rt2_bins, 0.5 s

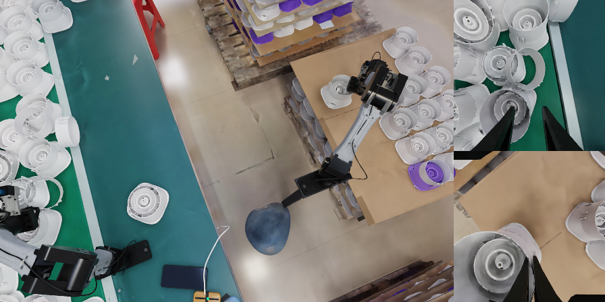R 352 -788 179, 36 -27 -89, -64 -77 -2, 8. L 238 593 444, 50 -3 -87, -15 -99 -5, 43. Camera -83 36 1374, 29 -11 -95, -37 -93 0

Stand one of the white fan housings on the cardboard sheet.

0 130 120 115 129 128 118 255 115 135 122 125 129 138 137
